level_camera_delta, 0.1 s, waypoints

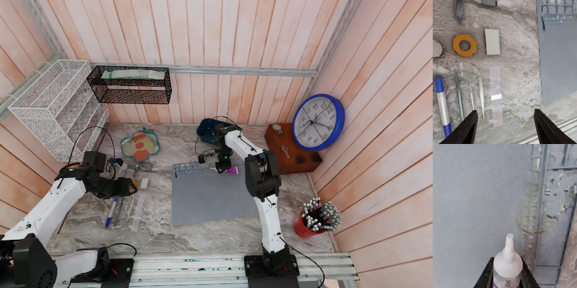R 51 801 510, -13 99 -7, -12 6 99, 26. L -324 729 350, 33 90 28, 94 -34 -1, 65. Camera 853, 3 77 64, 100 -4 0

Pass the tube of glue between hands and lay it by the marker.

R465413499516532540494 L549472521528517462501
